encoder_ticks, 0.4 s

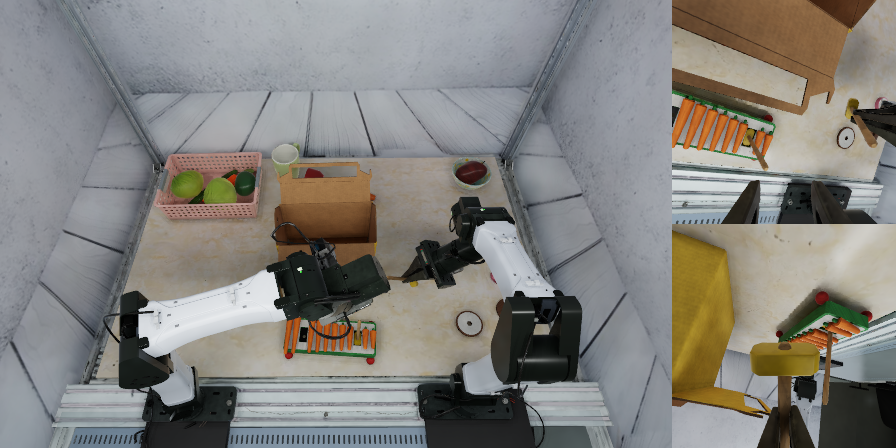R joints 1 86 65 -74 -45 67, 232 -183 168, -7 70 -71, -94 -28 -18, 7. L joints -73 98 98 -68 -18 -92, 159 -55 239, 39 -26 -88, 29 -88 39, 35. Camera -140 -36 950, 55 1 -83, 0 -100 -2
2054,3023,2782,1203,1535,2815,7,1212,3158,3167,1269,1845,1004,35

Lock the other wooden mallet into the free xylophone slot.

2072,3020,2758,1192,1494,2875,0,1175,3191,3195,1353,1734,1022,36
